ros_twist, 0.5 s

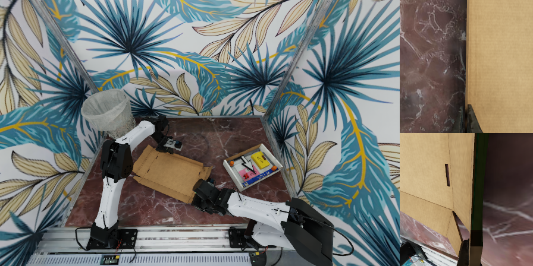R 134 -56 31, 13 47 -87, -32 -81 -49, 0. L 415 91 43, -16 -39 -91, -93 36 1, 3. Camera -38 -64 798, 62 -1 -78, -1 -100 1

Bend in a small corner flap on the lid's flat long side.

right_twist: {linear: {x: -0.008, y: -0.020, z: 0.036}, angular: {x: 0.01, y: 0.00, z: 0.01}}
right_gripper: {position: 0.000}
left_twist: {linear: {x: -0.001, y: -0.001, z: 0.001}, angular: {x: 0.00, y: 0.00, z: -0.01}}
left_gripper: {position: 0.000}
